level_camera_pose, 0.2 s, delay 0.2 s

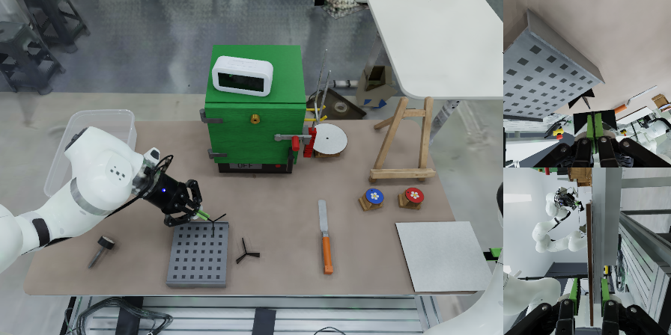R 647 865 288, -100 -1 -1, -1 100 -1, 28. L -133 754 355, 62 78 -12, 47 -25 85, 3. Camera 867, -1 83 56, 100 1 0
R662716322400499499499600499028 L467688339562578488547475585003

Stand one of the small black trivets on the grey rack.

L461694336574565485530488595000
